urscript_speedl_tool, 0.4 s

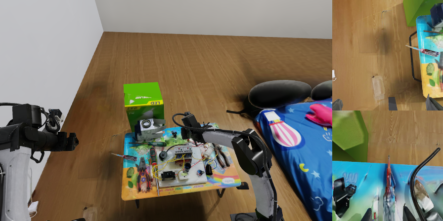R 108 844 601, -14 75 64, 98 2 20, 32. L -405 572 358, -2 88 48, 100 0 3, 92. Camera 887, -1 74 67, 100 2 0

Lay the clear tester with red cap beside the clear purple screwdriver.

speedl(in_tool([-0.021, 0.000, 0.026, 0.00, -0.01, 0.00]), a=5) # right
rq_move(168) # right
speedl(in_tool([0.000, 0.000, 0.000, 0.00, 0.00, 0.00]), a=5) # left
rq_move(0) # left
